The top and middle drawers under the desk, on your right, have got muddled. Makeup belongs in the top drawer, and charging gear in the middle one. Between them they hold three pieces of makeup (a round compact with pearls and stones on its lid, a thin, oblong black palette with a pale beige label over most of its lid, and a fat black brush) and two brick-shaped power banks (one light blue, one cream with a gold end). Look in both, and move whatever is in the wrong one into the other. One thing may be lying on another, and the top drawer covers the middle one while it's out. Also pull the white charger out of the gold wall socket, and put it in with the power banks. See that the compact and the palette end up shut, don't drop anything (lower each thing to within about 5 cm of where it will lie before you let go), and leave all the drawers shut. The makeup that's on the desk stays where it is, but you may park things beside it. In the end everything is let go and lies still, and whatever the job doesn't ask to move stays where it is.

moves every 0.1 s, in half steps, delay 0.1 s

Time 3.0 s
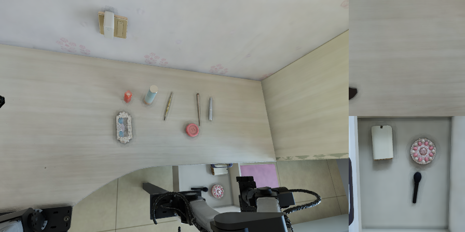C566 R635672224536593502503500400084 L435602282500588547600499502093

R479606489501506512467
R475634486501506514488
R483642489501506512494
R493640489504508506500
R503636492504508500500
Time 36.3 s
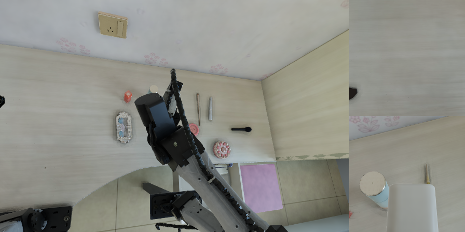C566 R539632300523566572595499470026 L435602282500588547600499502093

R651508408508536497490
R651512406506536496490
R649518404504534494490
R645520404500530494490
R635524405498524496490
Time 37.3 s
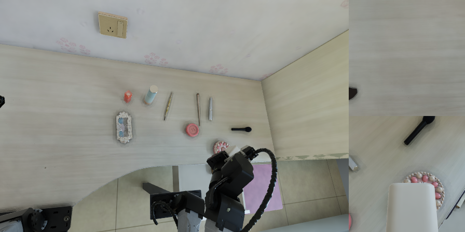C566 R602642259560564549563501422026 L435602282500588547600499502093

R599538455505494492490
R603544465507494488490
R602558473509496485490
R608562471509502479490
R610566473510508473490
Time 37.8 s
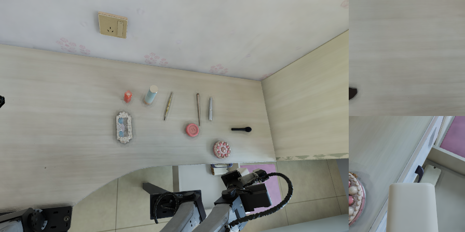C566 R622660241560572536549503413026 L435602282500588547600499502093

R612568473508514466490
R612568477507516462490
R616566476507520456490
R622566472505524454490
R627566466503530452490
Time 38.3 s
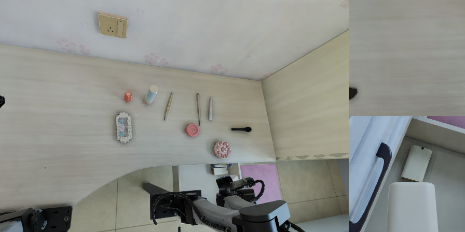C566 R631692234557577529538506408026 L435602282500588547600499502093

R633568463503532452490
R639560463503534450490
R629566459503534454490
R609582455500534464490
R591596454500534474490
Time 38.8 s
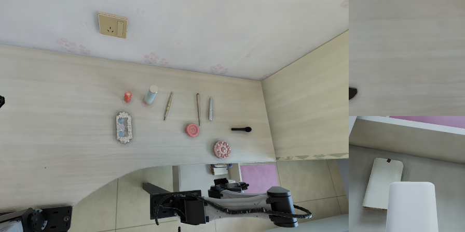C566 R648719227570570517522502402026 L435602282500588547600499502093

R579606453501536482490
R559608462501530486490
R540608469501524492490
R518594477500516494490
R507580484500510496490
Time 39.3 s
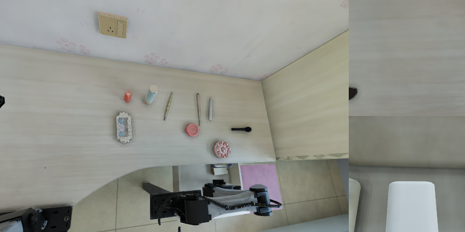C566 R661745222577564505506501400026 L435602282500588547600499502093

R503556488500508498490
R505538490500506498490
R507516492
R507504492
R503500492
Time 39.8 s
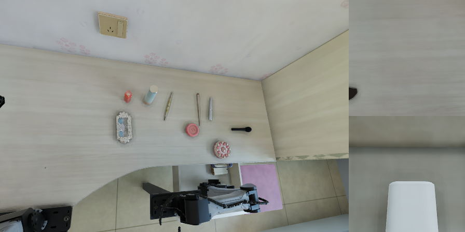C566 R661755221577563504504501400026 L435602282500588547600499502093

R499500492
R499500492
R499500492
R498500494
R498500496
hold
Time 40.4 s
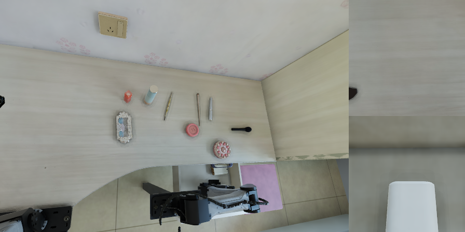C566 R661756220577563502503501400026 L435602282500588547600499502093

hold
hold
hold
R502498500500500498522
R502498500500500498522
R502498500500500498517
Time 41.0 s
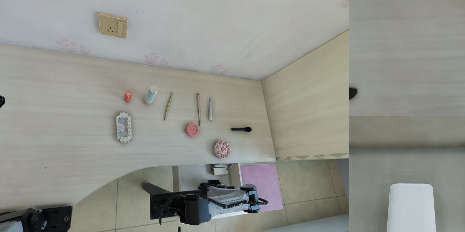C566 R661755220578563502502501400039 L435602282500588547600499502093

hold
hold
hold
R498476500
R500452500
R504424500
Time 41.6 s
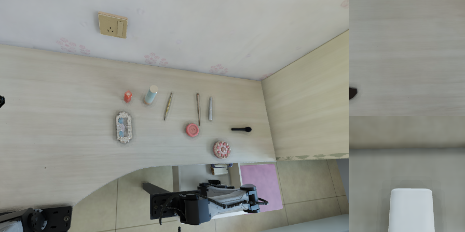C566 R660755220577564502502501400047 L435602282500588547600499502093

R526396502500500494500
R536370504505498492500
R528360508508496495500
R499374522525490510500
R476396534538484525500
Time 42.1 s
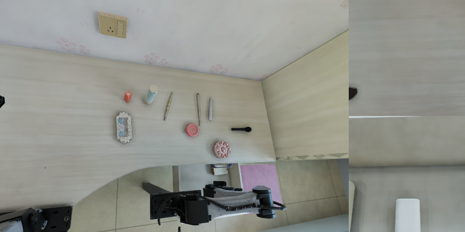C566 R659736219576565502501502400047 L435602282500588547600499502093

R455418547552478538500
R442430556557476544500
R432436564561472548500
R421438569563470550500
R413436570563470552500
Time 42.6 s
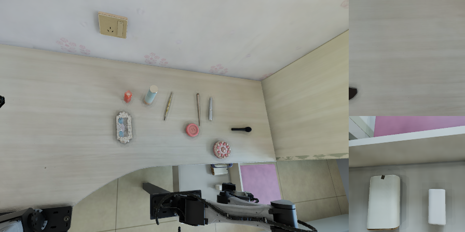C566 R654717223563572527507529405047 L435602282500588547600499502093

R407434572564470554500
R403430572566470557500
R399426571566470557500
R405422570565470552500
R409416568563470548500
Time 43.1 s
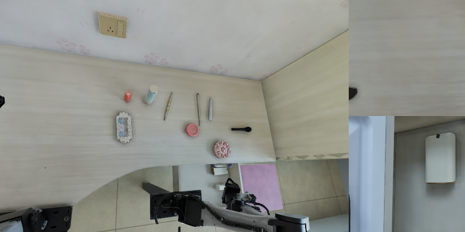C566 R643706232538572558505561421047 L435602282500588547600499502093

R428434553550476535500
R447450539534484524500
R464462528523490514500
R479466521518492507500
R489468517514494501500
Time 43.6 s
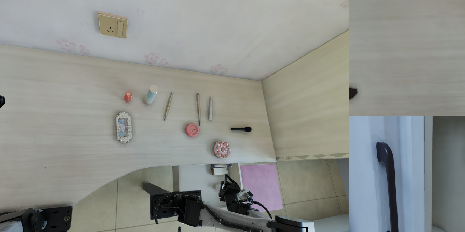C566 R634700237520565574498575434047 L435602282500588547600499502093

R493468514512494499500
R497472512510496499500
R497482508506498498500
R498492504
R498498502
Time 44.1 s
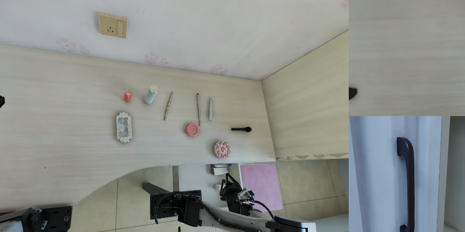C566 R633696239519560577500579438047 L435602282500588547600499502093

hold
hold
hold
R498502500500500500480
R498502500500500502480
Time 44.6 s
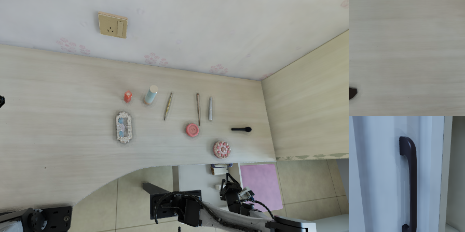C566 R633696239519560578500579439043 L435602282500588547600499502093

R498502500500500502489
hold
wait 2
R503516516
R508528531
R511542545
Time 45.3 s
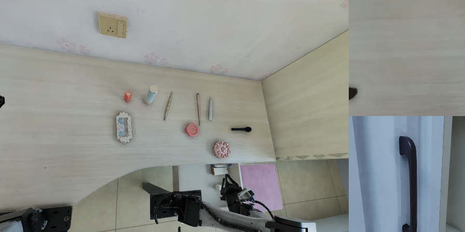C566 R634696240519560578500579439028 L435602282500588547600499502093

R508556553
R507552545
R512544533498506502500
R516536525496506500500
R515536521496506500500
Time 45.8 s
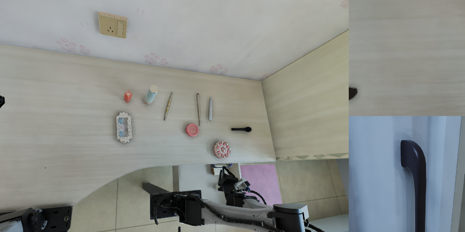C566 R634702249516559579501580440028 L435602282500588547600499502093

R509532513494506500500
R508524505494506500500
R508518501494506500500
R502518500496504502500
R498520500
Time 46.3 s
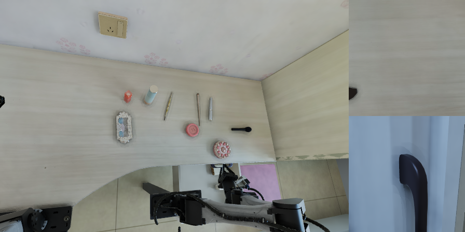C566 R636704252519559579501580440028 L435602282500588547600499502093

R496518500
R496516500
R496510500
R498506500
R496504500
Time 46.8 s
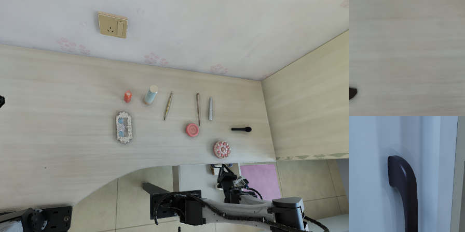C566 R636706251519560578499579439028 L435602282500588547600499502093

hold
hold
hold
R500500500500500500478
R500500500500500500478
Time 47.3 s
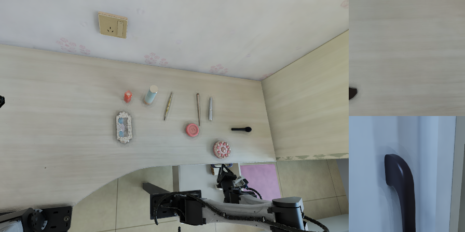C566 R636707251519560577499579439022 L435602282500588547600499502093

R500500500500500500490
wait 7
R499500482
R500500464
R500500436498500502500
R502500410
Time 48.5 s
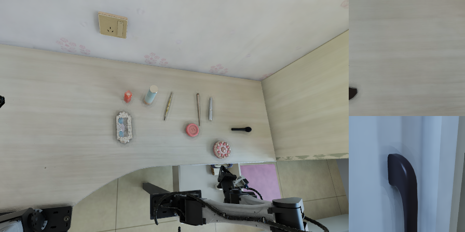C566 R636707250519560578501579439008 L435602282500588547600499502093

R502500386496502500500
R501500374494502500500
R499500366494502500500
R499500364494502502500
R497500364494502502500
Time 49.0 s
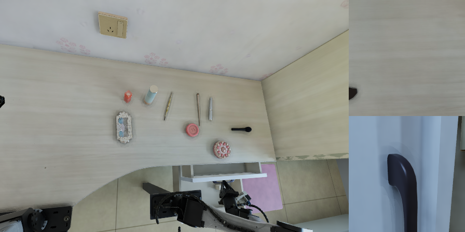C566 R637707230519560577501579438008 L435602282500588547600499502093

R497500364494502502500
R497500362492502499500
R497500360492502499500
R499500360492500499500
R499500360492500499500
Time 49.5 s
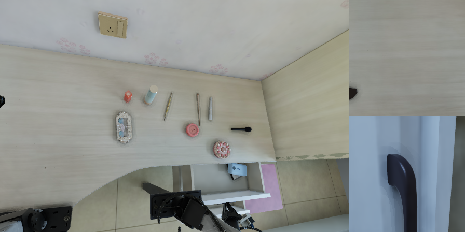C566 R638707206521561576501578437008 L435602282500588547600499502093

R499500368492500499500
R498502378490500497500
R497502398490500497500
R496502414492500497500
R496502442494500500500
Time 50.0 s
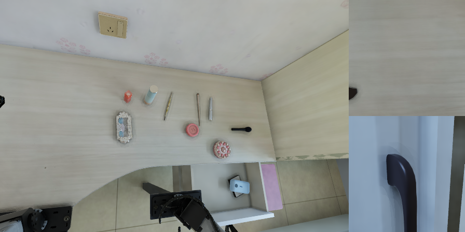C566 R639707185521563575501577436008 L435602282500588547600499502093

R494502464
R495502478
R495502484
R495502484
R495502484
R495502484
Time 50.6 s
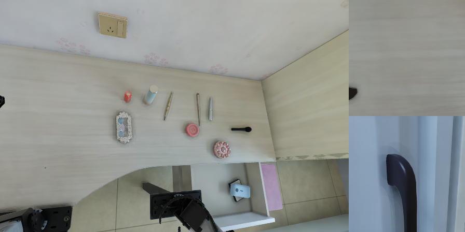C566 R639707181522563574501576435008 L435602282500588547600499502093

R497502486
R497502490
R496502494
R496502498
hold
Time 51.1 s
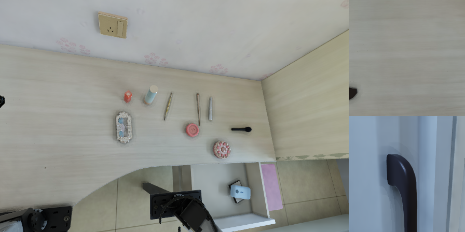C566 R639707179522564574501576434008 L435602282500588547600499502093

R496502500
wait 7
R496502500500500500535
R496502500500500500535
R502496506502500498521
R511490521506496496500
R514488527506496496500
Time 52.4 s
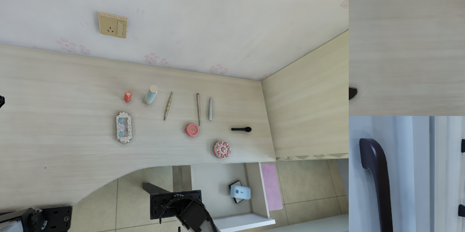C566 R636709176522567571498573432042 L435602282500588547600499502093

R512488523506496496500
R502468494506500496500
R494448466506502496500
R491406455506502496500
R489374449
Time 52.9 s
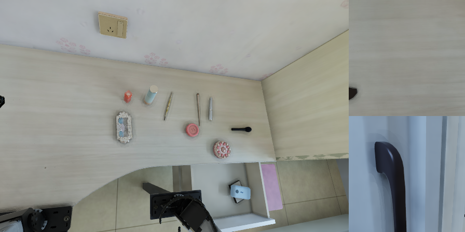C566 R637706176520566573500574433042 L435602282500588547600499502093

R492340471
R501314490
R510318527
R518332557
R529398604492502495500
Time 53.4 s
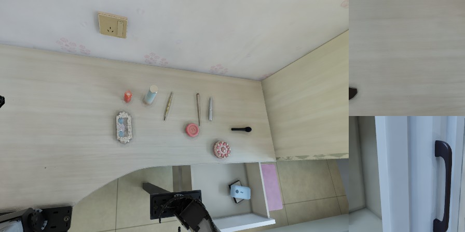C566 R637680173523565572501574433042 L435602282500588547600499502093

R535454633484510493500
R542508623467520486500
R562534588448528472500
R579544551437536460500
R588544530429538453500
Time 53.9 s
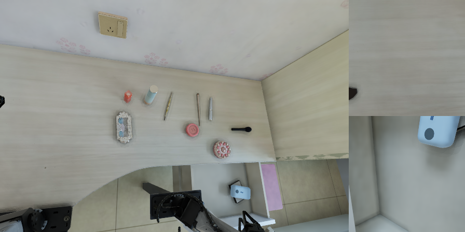C566 R636676203522573564500566425042 L435602282500588547600499502093

R595542518425540451500
R603536511425542449500
R608526507426544445500
R610516503426546441500
R610508503430546439500
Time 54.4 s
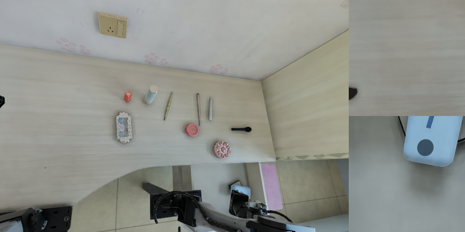C566 R638692219536589529499531405042 L435602282500588547600499502093

R604506505434546439500
R587488488453542449500
R576466471471536454500
R567452458487530461500
R554458466492522469500
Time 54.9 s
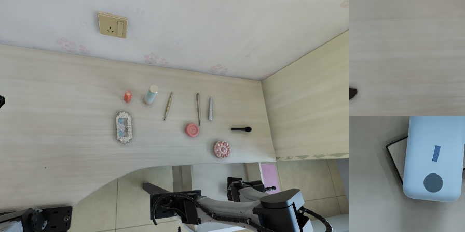C566 R646699225553585497492502400042 L435602282500588547600499502093

R542466475496516476500
R538470478495512478500
R531472484497510482500
R523480492499506486500
R514486497501502492500
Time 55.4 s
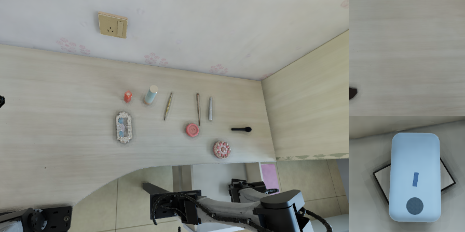C566 R651695221560579490485500401042 L435602282500588547600499502093

R508490501
R504496500
R502496502
R502496504
R500498504
R500498504
R500498504
R500498504
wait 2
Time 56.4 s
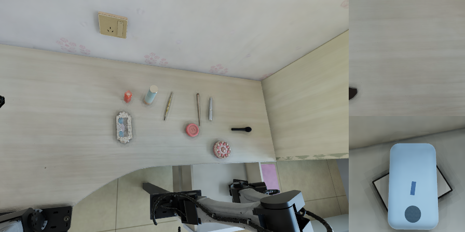C566 R652694220562577490483500401042 L435602282500588547600499502093

hold
hold
hold
R498502502500500502540
R498502500500500502540
R500502500500500500528
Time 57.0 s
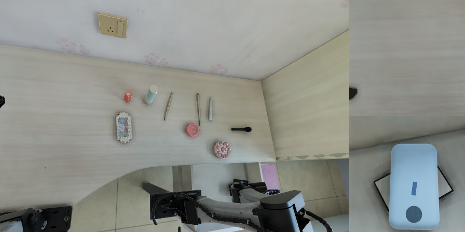C566 R652694221562578490484501401071 L435602282500588547600499502093

R500500498500500500507
hold
hold
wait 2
R512522495
R523546490500502500500
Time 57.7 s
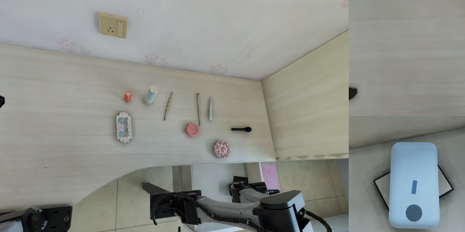C566 R652694221562578490484501401088 L435602282500588547600499502093

R537564486
R545568485
R549550491
R549538493501500492500
R540534495500500494500
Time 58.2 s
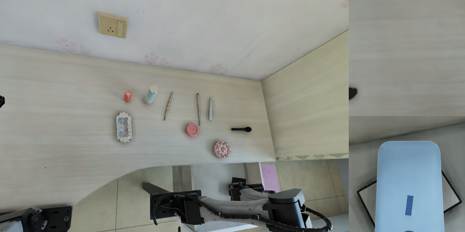C566 R657705219560579490482500402088 L435602282500588547600499502093

R535540492
R533542492
R531544492
R520534495
R510524497
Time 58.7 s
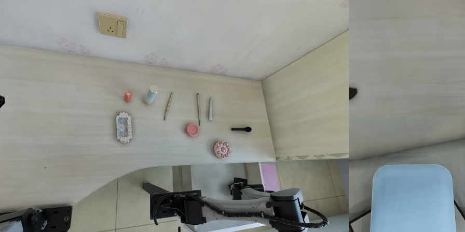C566 R664710218562578490482501402088 L435602282500588547600499502093

R502516496
R500516496
R500516496
R500516496
R498514496
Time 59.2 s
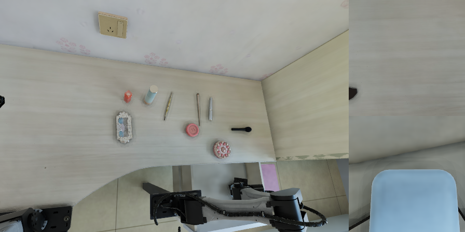C566 R665712218562578490483501402088 L435602282500588547600499502093

R500508498
hold
hold
hold
hold
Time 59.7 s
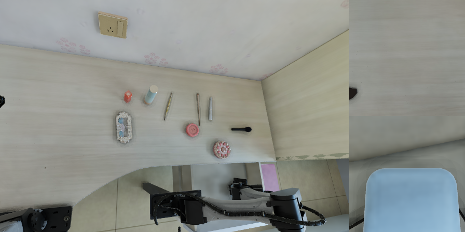C566 R665713217562578490482501402088 L435602282500588547600499502093

hold
hold
R498500500500500500460
R498500500500500500460
R498500500500500500468
R498500500500500500478
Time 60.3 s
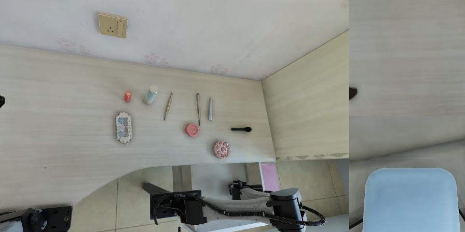C566 R665713217562578490482501402061 L435602282500588547600499502093

R498500500500500500478
R498500500500500500478
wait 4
R482482503
R466462506
R447434510
R445408512
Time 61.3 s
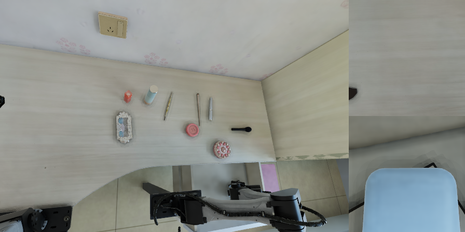C566 R660712217560579489483500402061 L435602282500588547600499502093

R462368531501500490490
R479340545501498484490
R500330564499496484490
R509338573499496488490
R510360585498496496490
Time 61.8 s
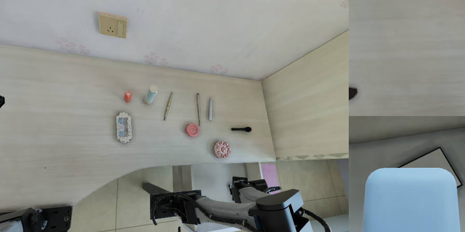C566 R650689226562578495489502401061 L435602282500588547600499502093

R512370591496498500490
R515378601496498500490
R519380608496498498490
R520392616498498496490
R524400624499500492490
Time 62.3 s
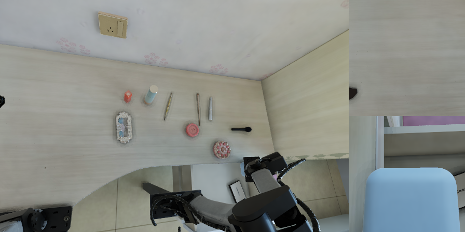C566 R652669250560580502501501400061 L435602282500588547600499502093

R523454608499502492490
R520504588496504494490
R513540539496510496490
R517542511497512490490
R530512504503512482490
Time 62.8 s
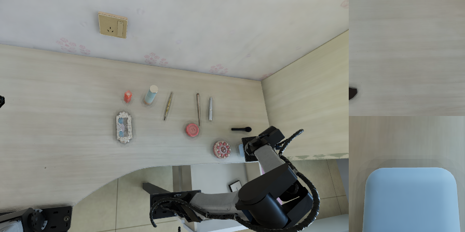C566 R652672269556583503507499400061 L435602282500588547600499502093

R528504502503510480490
R518500499501508486490
R510498495499508492490
R506498494498506494490
R507498492498506494490
